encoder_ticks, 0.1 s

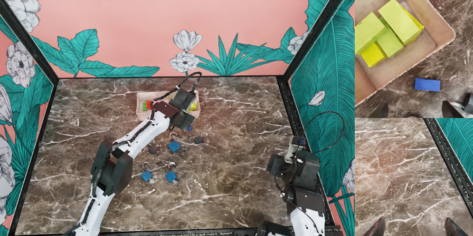R joints -16 46 31 -27 1 0, 257 -384 138, 71 -23 -67, -30 -95 0, 68. L joints -41 136 119 -45 -4 -3, 464 -36 70, 40 -22 -89, -54 -84 -3, 60. Camera -10 3 920, 49 -2 -87, -3 -100 0
1870,2574,2405,1738,2057,2048,68,1583,3591,3403,1533,2006,2013,60

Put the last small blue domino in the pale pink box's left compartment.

1870,2574,2405,1738,2057,2048,68,1569,3618,3432,1558,2045,2048,61
